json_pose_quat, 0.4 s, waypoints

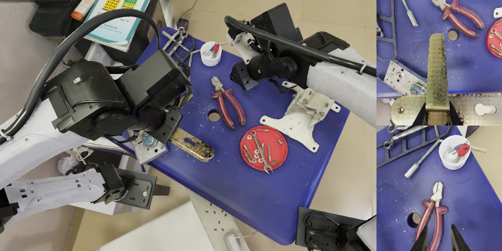R 354 25 117, 26 47 -84, 72 -68 -16, 26. L 174 164 193, 27 -9 -96, -37 -93 -1, 22. Camera 33 35 664, 27 16 -95, 20 -97 -10
{"right": {"position": [0.354, 0.025, 0.117], "rotation": [0.179, -0.890, -0.358, -0.219], "gripper": 0.026}, "left": {"position": [0.174, 0.164, 0.193], "rotation": [0.021, 0.972, -0.188, 0.141], "gripper": 0.022}}

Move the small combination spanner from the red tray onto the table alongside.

{"right": {"position": [0.233, -0.048, 0.080], "rotation": [0.071, -0.950, -0.266, -0.150]}, "left": {"position": [0.194, 0.256, 0.193], "rotation": [0.173, 0.884, -0.314, 0.300], "gripper": 0.000}}
